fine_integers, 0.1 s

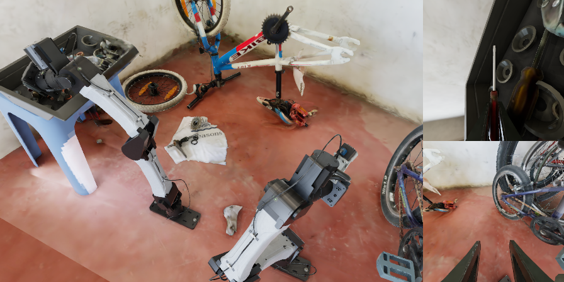R 107 -268 386, 81 -44 -39, -47 -88 1, 45. L -29 639 495, 1 92 -39, 43 -36 -83, 14. Camera -431 -162 983, 62 30 -72, 43 -90 -1
10654,-26792,38563,23430,-5869,15445,4540,-2943,63874,49464,-19367,-4312,-3019,1380

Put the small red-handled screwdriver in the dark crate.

10654,-26793,38588,23415,-5862,15461,4544,-3125,62924,50633,-19055,-4362,-2883,0
